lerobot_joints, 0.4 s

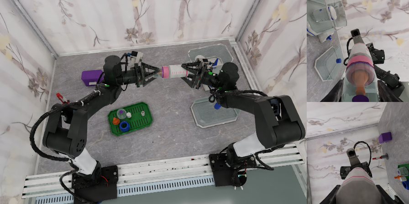R joints 9 88 36 53 -55 102, 359 -124 239, 48 88 0, -17 10 -98, 52. L joints -25 100 60 30 59 -72, 354 -6 250, 13 -99 -10, -16 -12 98, 47. Camera -108 42 872, 46 -3 -89, -11 -99 -2
{"right_j1.pos": 8.6, "right_j2.pos": 87.6, "right_j3.pos": 35.5, "right_j4.pos": 53.2, "right_j5.pos": -55.1, "right_j6.pos": 102.4, "right_grip.pos": 54, "left_j1.pos": -25.3, "left_j2.pos": 100.0, "left_j3.pos": 60.2, "left_j4.pos": 29.6, "left_j5.pos": 59.1, "left_j6.pos": -71.9, "left_grip.pos": 49}

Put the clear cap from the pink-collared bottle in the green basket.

{"right_j1.pos": 8.4, "right_j2.pos": 87.6, "right_j3.pos": 35.6, "right_j4.pos": 53.1, "right_j5.pos": -55.0, "right_j6.pos": 102.4, "right_grip.pos": 42, "left_j1.pos": -12.5, "left_j2.pos": 92.3, "left_j3.pos": 57.1, "left_j4.pos": 9.2, "left_j5.pos": 68.3, "left_j6.pos": -58.6, "left_grip.pos": 37}
